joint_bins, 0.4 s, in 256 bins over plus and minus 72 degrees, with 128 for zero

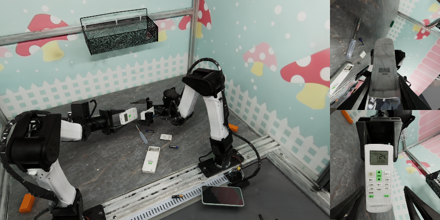R joints 23 109 33 77 -45 -62, 333 -32 139, 36 93 -1, 44 -16 89, 82. L joints -24 89 39 26 54 -96, 292 31 159, 18 -95 -24, 46 -14 88, 52. Camera -416 156 759, 71 -33 -63, -43 -90 -1

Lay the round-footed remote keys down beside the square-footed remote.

124 108 124 91 130 151 226 128 127 128 126 127 130 33
